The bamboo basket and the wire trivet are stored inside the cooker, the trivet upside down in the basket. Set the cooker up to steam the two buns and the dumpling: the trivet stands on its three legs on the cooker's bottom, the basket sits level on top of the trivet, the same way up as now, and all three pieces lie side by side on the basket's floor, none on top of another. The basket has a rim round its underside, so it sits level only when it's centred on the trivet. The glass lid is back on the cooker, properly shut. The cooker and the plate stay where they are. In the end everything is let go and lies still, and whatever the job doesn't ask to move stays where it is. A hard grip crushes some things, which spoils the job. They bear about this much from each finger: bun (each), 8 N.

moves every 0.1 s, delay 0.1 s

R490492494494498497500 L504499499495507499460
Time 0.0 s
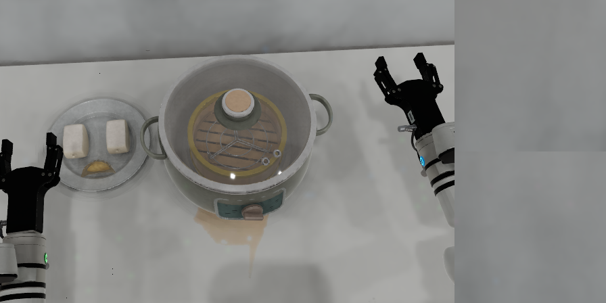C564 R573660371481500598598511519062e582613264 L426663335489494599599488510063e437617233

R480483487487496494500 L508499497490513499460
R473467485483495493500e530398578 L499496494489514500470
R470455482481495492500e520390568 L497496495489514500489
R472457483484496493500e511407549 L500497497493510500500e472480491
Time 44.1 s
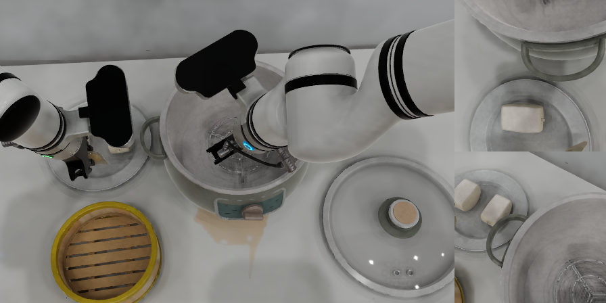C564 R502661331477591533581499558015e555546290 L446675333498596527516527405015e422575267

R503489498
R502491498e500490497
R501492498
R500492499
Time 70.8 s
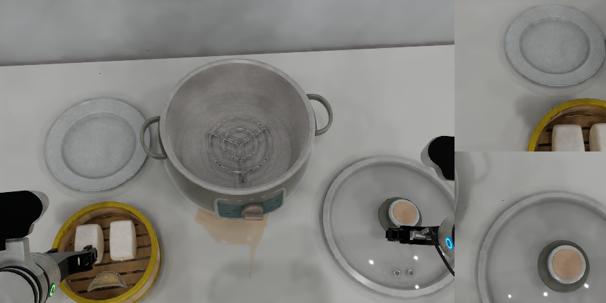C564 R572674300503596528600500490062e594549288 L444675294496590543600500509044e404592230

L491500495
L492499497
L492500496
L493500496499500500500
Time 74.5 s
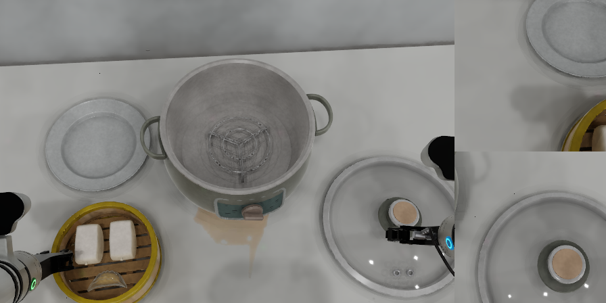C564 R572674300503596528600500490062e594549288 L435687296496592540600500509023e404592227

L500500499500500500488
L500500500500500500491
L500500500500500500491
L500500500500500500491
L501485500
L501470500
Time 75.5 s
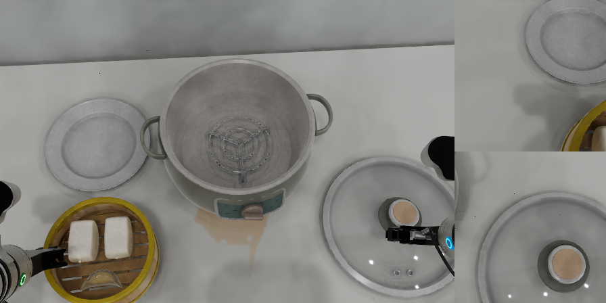C564 R572674300503596528600500490062e594549288 L436676296497592539600500509011e401586229

L502474507
L505476508501502501491
L508471510
L512464516502503500491
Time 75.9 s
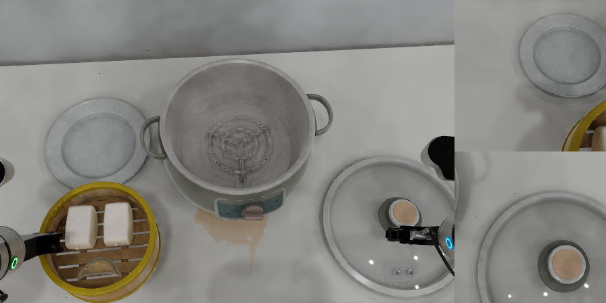C564 R572674300503596528600500490062e594549288 L438665298497592539600500507011e400580234

L508476511
L510479513500503500491
L515476517500503500491
L519470524502504500491
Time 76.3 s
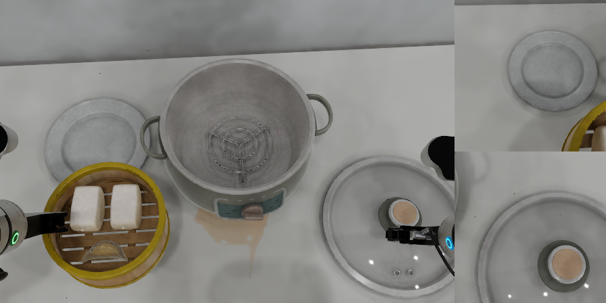C564 R572674300503596528600500490062e594549288 L442655303498592539600500503011e401574241

L513481515
L515488518501503500491
L520491523500504500491
L529489528501505499491
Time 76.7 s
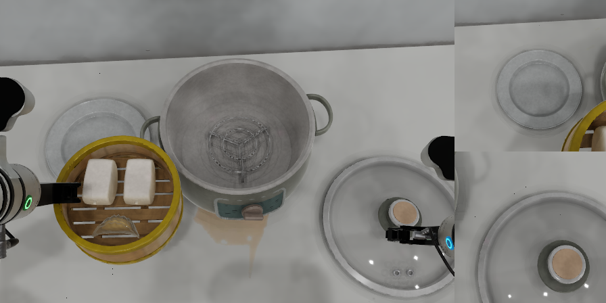C564 R572674300503596528600500490062e594549288 L448649310500592540600501499011e404571249

L521492518500503499491
L520496518500504499491e513495518
L523499523500505500491
L530496529501506499491
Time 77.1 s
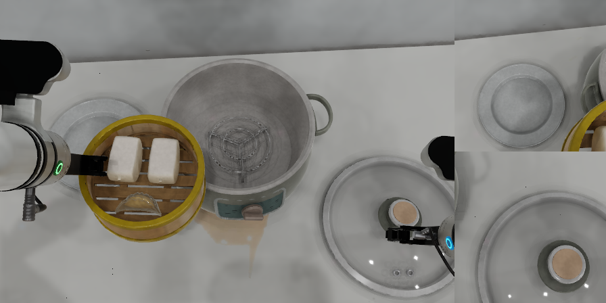C564 R572674300503596528600500490062e594549288 L456647318502592540600501493011e410570258

L523497520501504499491
L522498518501503499491
L524499523500504499491
L530497528500506499491
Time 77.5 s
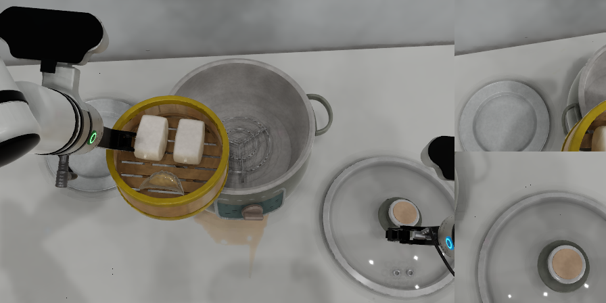C564 R572674300503596528600500490062e594549288 L463647325504592540599501488011e416570264

L523498519500504499491
L524498518501504499491
L525499522500505499491
L531497527500505499491
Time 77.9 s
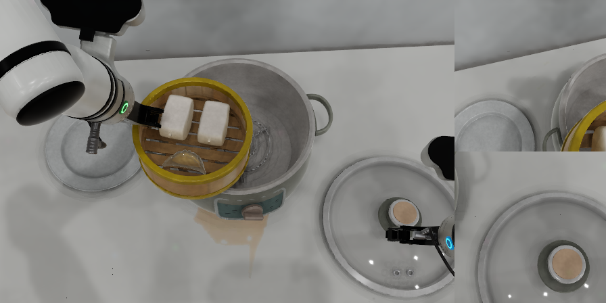C564 R572674300503596528600500490062e594549288 L473646335507592539598501481011e425570271

L523497518501503499491
L524500518501504498491
L524505523500504499491
L527505523500504499491
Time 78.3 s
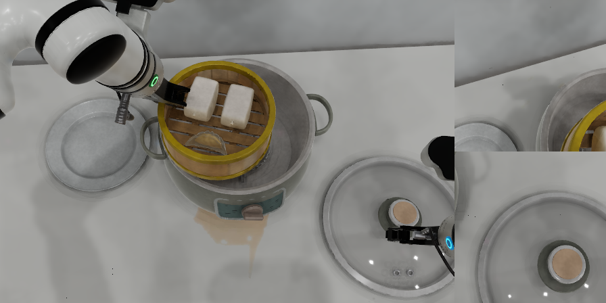C564 R572674300503596528600500490062e594549288 L481647344509592539597501475011e435570275

R501505509 L524514514500504499491
R502510518 L516524510
R503513524 L508530504
R501513522 L505526501
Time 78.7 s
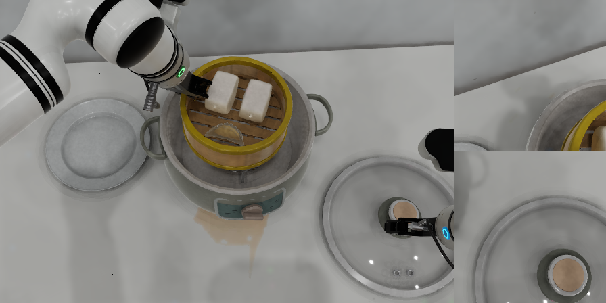C564 R573677304503596528600500490062e593549289 L487654350511592539596501472011e444573277

R500509516 L503518500
R500509510 L501514501
R500510508 L502513502
R501510506 L501512501
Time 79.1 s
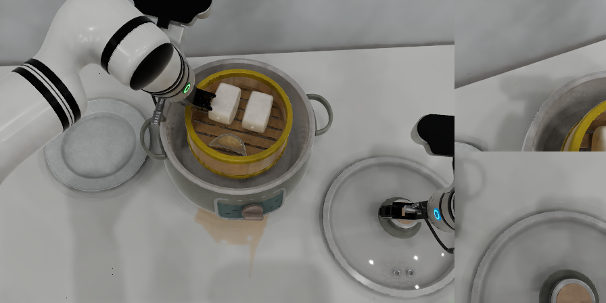C564 R573681311503596528600500490062e591552290 L488662350511592539596501471011e446577277

R501508504 L501509501
R501508503 L501507501
R501508502 L501507501
R501508501 L501507501
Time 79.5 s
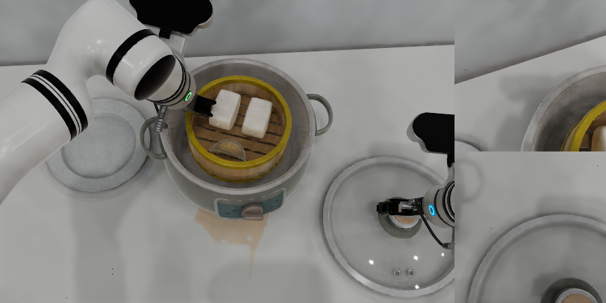C564 R573684313503596528600500490062e590554291 L488665350511592538596501471011e447579276

R501508501 L501507501
R500506500 L501505501
R500504499 L501502501
hold
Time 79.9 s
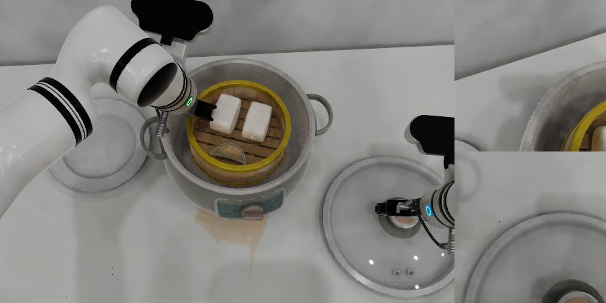C564 R574686313503596528599500490062e590556291 L488668349511592538596500471011e448581276

L500500502
hold
hold
hold
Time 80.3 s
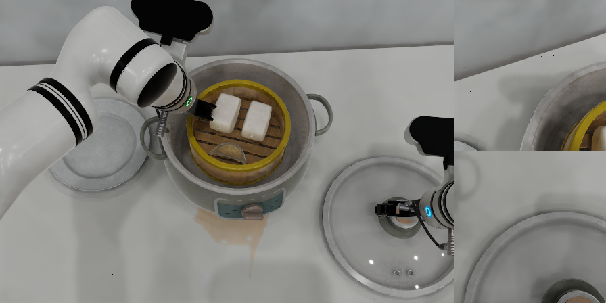C564 R574687313503596528600500490062e590557291 L488668350511592539596500471011e448581276

hold
L501505500
L502509500500500499491
L502510499
L501508499
L502507499
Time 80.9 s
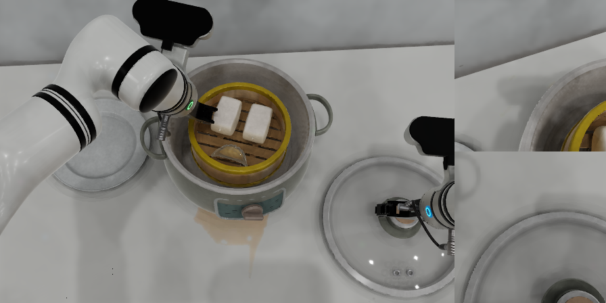C564 R574687313503596528600500490062e590557291 L489671350512591539596500472011e449582276

L501507499
L501508499
L500507500
L500504500
